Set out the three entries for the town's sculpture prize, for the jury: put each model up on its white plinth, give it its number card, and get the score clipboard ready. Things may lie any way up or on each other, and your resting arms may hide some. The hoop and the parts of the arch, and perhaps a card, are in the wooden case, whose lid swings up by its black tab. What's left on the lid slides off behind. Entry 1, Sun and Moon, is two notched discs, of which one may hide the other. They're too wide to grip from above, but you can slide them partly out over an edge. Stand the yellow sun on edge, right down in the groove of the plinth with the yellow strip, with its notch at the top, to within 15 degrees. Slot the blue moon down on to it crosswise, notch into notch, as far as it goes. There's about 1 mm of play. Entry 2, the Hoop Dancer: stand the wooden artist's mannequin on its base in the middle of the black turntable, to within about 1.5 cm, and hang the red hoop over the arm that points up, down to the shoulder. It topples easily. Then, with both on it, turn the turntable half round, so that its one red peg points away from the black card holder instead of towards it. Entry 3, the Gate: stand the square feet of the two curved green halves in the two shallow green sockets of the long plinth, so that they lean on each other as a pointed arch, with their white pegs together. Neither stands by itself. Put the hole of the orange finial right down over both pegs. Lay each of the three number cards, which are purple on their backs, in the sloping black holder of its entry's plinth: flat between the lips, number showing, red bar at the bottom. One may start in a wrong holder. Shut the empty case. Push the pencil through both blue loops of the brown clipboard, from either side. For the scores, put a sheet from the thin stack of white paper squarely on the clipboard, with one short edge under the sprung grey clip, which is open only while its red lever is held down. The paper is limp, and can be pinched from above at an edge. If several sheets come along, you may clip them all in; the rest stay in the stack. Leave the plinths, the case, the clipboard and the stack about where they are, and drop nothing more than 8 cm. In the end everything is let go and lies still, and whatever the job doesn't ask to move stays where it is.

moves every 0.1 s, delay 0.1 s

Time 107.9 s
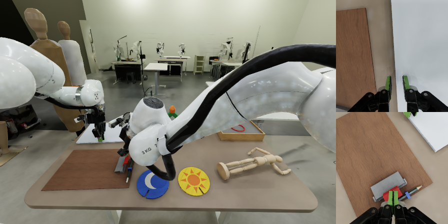C528 R454621371456587524546499589000e572522299 L405636411502598479492522597022e403520317

L500500500
hold
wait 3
L500501500500500500478
L500500500500500500478
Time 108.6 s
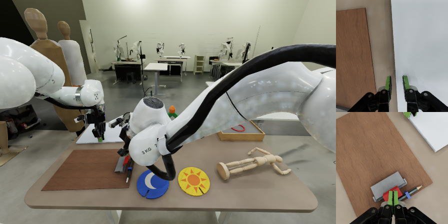C528 R454621371456587524546499589000e572522299 L405636411502598479492521597021e403520317

L500500500500500500480
L500500500500500500489
L500500500500500500491
L500500500500500500491
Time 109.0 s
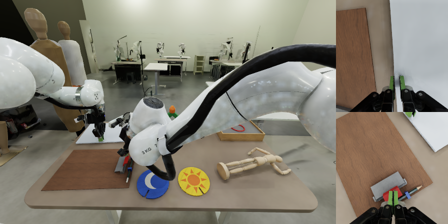C528 R454621371456587524546499589000e572522299 L405636411502598479492522597008e403520317

L500500500500500500491
hold
L500488501
L500476501
L500458502
L499450503
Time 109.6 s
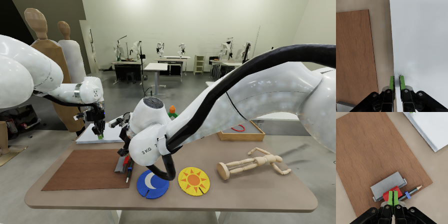C528 R454621371456587524546499589000e572522299 L405628412502598479492521597008e403518315

L499447503
L499447502
L500447497
L499447492
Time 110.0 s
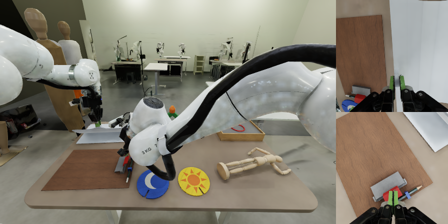C528 R454621371456587524546499589000e572522299 L405606413502598479493521597009e403516309

L499447488
L499448486
L497455477
L495462467500501501491
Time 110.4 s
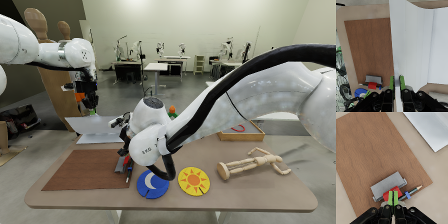C528 R454621371456587524546499589000e572522299 L405587408502598479493521597009e402513303

L491482455500502501491
L489498448500503501491
L491517448
L494523452
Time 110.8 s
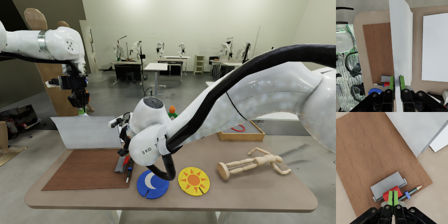C528 R454621371456587524546499589000e572522299 L402582388501598478495522597009e401509284

L498529455
L499533458
L500536460
L500536461
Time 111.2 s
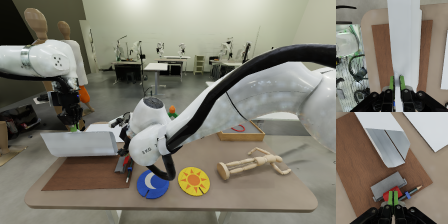C528 R454621371456587524546499589000e572522299 L401593372502598478496522597009e399508269

L500536462
L500537462
L500540465
L500542468
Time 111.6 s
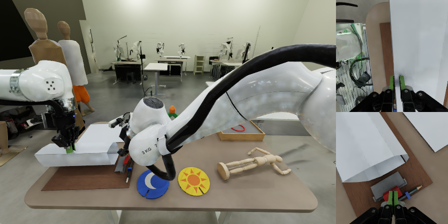C528 R454621371456587524546499589000e572522299 L402609356502598478496522597009e399509256

L499539475
L499535479
L498528486
L498524490
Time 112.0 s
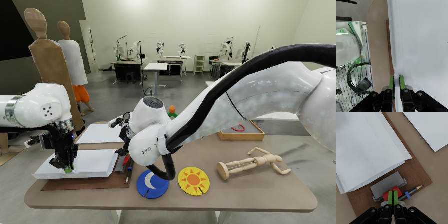C528 R454621371456587524546499589000e572522299 L403624346502598478496522598008e398511250

L498522494
L498523495
L498524497
L498526500
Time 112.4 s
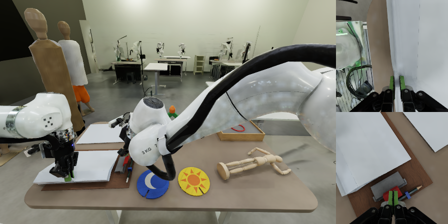C528 R454621371456587524546499589000e572522299 L403630342502597477496523597009e399511250

L500500500500500500491
L500500500
L499501501
L499498501
